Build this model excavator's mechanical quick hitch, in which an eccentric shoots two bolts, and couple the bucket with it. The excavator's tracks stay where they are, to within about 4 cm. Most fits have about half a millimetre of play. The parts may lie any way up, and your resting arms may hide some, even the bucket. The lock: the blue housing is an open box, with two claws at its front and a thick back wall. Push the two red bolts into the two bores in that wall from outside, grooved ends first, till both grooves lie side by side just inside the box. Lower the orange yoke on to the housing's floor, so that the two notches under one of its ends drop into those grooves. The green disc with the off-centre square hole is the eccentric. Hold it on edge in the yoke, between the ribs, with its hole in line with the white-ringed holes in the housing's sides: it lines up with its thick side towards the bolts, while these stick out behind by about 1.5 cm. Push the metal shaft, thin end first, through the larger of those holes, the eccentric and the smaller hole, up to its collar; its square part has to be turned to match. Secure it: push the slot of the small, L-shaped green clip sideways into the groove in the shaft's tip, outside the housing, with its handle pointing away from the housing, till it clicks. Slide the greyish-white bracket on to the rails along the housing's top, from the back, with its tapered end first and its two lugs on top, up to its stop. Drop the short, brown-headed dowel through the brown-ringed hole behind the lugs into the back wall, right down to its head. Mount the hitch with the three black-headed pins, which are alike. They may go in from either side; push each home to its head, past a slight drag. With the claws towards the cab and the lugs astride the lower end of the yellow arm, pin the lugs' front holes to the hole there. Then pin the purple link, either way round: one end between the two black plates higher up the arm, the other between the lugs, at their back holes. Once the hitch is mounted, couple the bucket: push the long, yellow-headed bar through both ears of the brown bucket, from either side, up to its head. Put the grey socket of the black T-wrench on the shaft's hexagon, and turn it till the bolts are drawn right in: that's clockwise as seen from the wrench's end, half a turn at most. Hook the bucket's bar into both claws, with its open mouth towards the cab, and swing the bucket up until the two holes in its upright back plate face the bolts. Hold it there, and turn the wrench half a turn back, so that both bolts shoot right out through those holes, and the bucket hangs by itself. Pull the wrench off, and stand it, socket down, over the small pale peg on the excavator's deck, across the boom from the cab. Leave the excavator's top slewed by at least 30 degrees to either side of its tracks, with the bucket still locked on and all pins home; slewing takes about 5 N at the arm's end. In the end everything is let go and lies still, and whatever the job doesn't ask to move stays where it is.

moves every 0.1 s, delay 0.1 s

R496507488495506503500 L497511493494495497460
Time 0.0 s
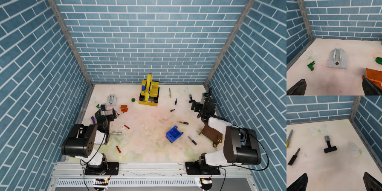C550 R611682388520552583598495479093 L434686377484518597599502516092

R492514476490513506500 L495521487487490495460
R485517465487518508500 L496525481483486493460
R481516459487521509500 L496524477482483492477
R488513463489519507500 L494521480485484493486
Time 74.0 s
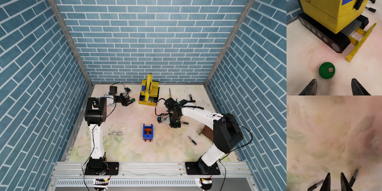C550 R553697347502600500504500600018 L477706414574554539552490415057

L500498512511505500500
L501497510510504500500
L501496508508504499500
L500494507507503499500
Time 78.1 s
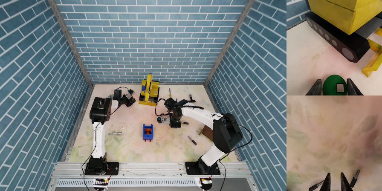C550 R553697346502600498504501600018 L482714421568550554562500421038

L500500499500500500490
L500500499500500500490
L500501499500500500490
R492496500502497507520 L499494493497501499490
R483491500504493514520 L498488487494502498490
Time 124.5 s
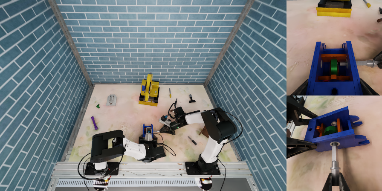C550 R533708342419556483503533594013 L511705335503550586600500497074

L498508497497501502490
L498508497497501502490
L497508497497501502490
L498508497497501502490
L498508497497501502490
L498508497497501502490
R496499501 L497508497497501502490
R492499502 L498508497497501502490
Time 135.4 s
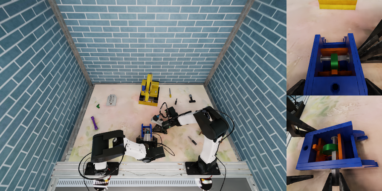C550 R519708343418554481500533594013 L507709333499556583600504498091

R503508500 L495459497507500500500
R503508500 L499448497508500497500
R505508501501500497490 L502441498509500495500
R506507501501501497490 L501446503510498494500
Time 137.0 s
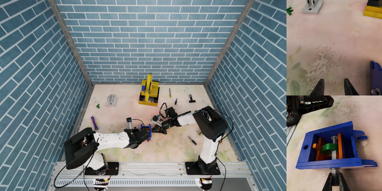C550 R518709343418553481498531595013 L477699344477564574597506525033

R503505500499501497490 L472484533508493497500
R503505500499501497490 L479482527509496498500
R503505500499501497490 L481482527509497498500
R503505500499501497490 L479481530509496498500
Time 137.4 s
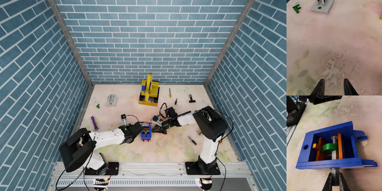C550 R518709343418553481498531595013 L468701349472566570594505533032

R503505500499501497490 L471482536509493498500
R503505500499501497490 L478481531509494499500
R503505500499501497490 L479482531509495500500
R503505500499501497490 L476483532509494500500
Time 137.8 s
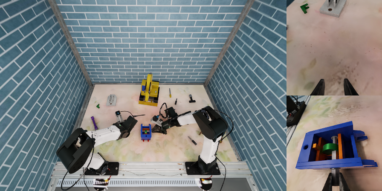C550 R518709343418553481498531595013 L459701355467568566591504541032

R503505500499501497490 L468484537508491500500
R503505500499501497490 L475483533509493501500
R503505500499501497490 L477481535509493501500
R503505500499501497490 L476479539510492501500
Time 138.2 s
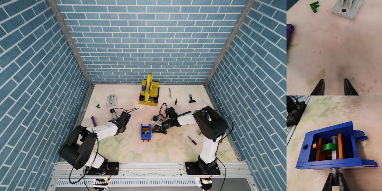C550 R518709343418553481498531595013 L449704360461570560586505550032

R503505500499501497490 L468479544510489501500
R503505500499501497490 L475479538510492502500
R503505500499501497490 L475479538510492503500
R503505500499501497490 L473480540510491503500
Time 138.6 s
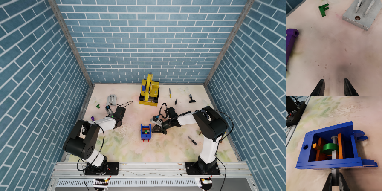C550 R518709343418553481498531595013 L440706367456572553580504560032

R503505500499501497490 L465481545509488503500
R503505500499501497490 L473479538509491504500
R503505500499502497490 L473479537509491504500
R503505500499502497490 L471480537508490504500
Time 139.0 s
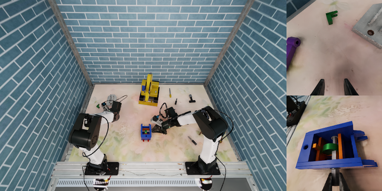C550 R518709343418553481498531595013 L432707375452574548573504568032

R503505500499502497490 L463483541508487504500
R503505500499501497490 L469482533507490504500
R503505500499501497490 L472482529507491504500
R503505500499501497490 L474482527507491505500
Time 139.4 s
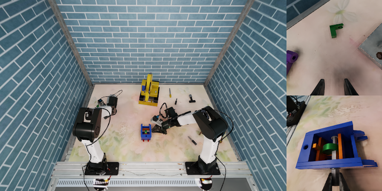C550 R518709343418553481498531595013 L424709383448575542565503576032

R503505500499501497490 L472482529508490505500
R503505500499501497490 L473482526507490505500
R503505500499502497490 L477481522507492505500
R503505500499502497490 L481479519507493506500
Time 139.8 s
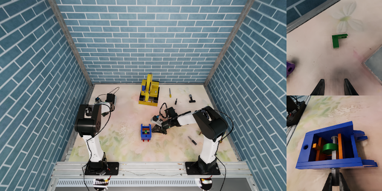C550 R518709343418553481498531595013 L419710388446576537559503581032

R503505500499502497490 L483480517508495506500
R503505500499501497490 L484480517507495506500
R503505500499502497490 L483480517508495506500
R503505500499501497490 L483479519508495507500
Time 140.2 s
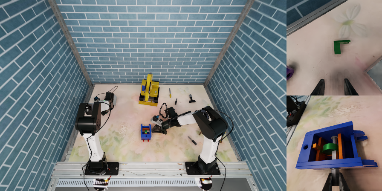C550 R518709343418553481498531595013 L416710390445576535556503583032

R503505500499501497490 L483479518508495507500
R503505500499502497490 L484479518508496507500
R503505500499502497490 L486478516508496507500
R503505500499501497490 L488477514508497507500
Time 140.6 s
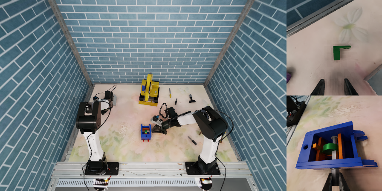C550 R518709343418553481498531595013 L414711392444576534554502584032

R503505500499501497490 L489477513507497507500
R503505500499502497490 L489477513507498507500
R503505500499502497490 L489477513507498507500
R503505500499502497490 L489478513507498507500
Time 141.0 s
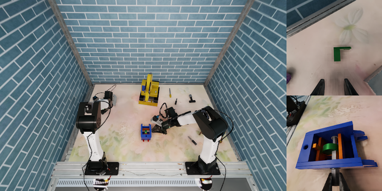C550 R518709343418553481497531595013 L414711392444576533553502585032

R503505500499502497490 L490479512507498507500
R503505500499501497490 L491483509506498507500
R503505500499502497490 L493487505504499505500
R503505500499502497490 L496491502502500504500
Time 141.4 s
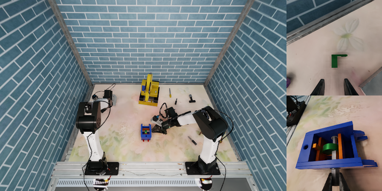C550 R518709343418553481497531595013 L412708395441572536552500586032

R503505500499502497490 L498493501
R503505500499502497490 L500495500
R503505500499502497490 L501496500
R503505500499502497490 L501497500
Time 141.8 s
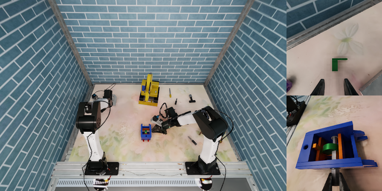C550 R518709343418553481497531595013 L411706395439570536551501586032

R503505500499502497490 L501497500
R503505500499502497490 L501498500
R503505500499501497490
R503505500499501497490
